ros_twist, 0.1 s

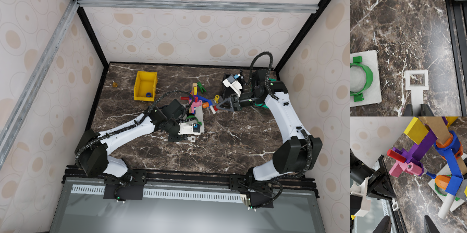R 281 -121 270, 1 87 -48, 66 -37 -65, 36. L 168 20 160, -4 -54 -84, -100 7 0, 11. Camera -156 48 978, 46 3 -89, 5 -100 0

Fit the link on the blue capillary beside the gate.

right_twist: {linear: {x: 0.000, y: 0.000, z: 0.000}, angular: {x: 0.00, y: 0.00, z: 0.00}}
right_gripper: {position: 0.036}
left_twist: {linear: {x: 0.124, y: 0.078, z: 0.170}, angular: {x: -0.02, y: 0.00, z: 0.18}}
left_gripper: {position: 0.000}
